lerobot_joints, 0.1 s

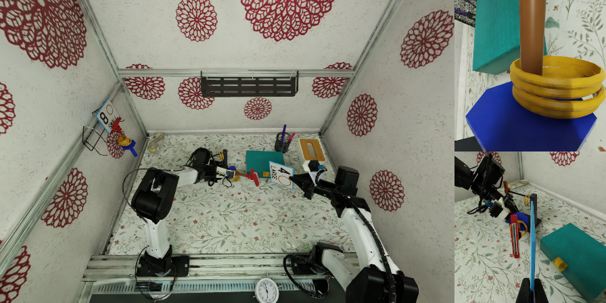R joints -14 55 37 -19 -62 -30, 269 -215 238, 57 77 -28, 79 -61 -5, 2. L joints -21 110 61 3 29 80, 411 59 79, 40 -67 -63, -76 14 -64, 19. Camera -127 54 885, 64 -1 -77, -1 -100 0
{"right_j1.pos": -14.1, "right_j2.pos": 55.5, "right_j3.pos": 36.8, "right_j4.pos": -19.4, "right_j5.pos": -62.1, "right_j6.pos": -29.5, "right_grip.pos": 2, "left_j1.pos": -20.9, "left_j2.pos": 110.3, "left_j3.pos": 61.0, "left_j4.pos": 3.2, "left_j5.pos": 28.8, "left_j6.pos": 80.4, "left_grip.pos": 20}

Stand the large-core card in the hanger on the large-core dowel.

{"right_j1.pos": -10.0, "right_j2.pos": 55.3, "right_j3.pos": 38.5, "right_j4.pos": -30.1, "right_j5.pos": -58.1, "right_j6.pos": -38.0, "right_grip.pos": 0, "left_j1.pos": -20.9, "left_j2.pos": 110.3, "left_j3.pos": 61.0, "left_j4.pos": 3.2, "left_j5.pos": 28.8, "left_j6.pos": 80.4, "left_grip.pos": 0}
